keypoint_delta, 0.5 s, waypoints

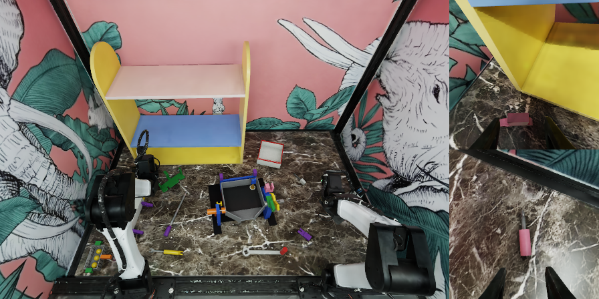R 442 828 379, 52 81 28, 43 3 -90, 40. L -376 827 582, -49 50 72, 87 22 44, 46. Camera 878, 0 77 64, 100 0 0

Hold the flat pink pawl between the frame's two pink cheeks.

R499500501499499503503499495 L492508507494498499502501502
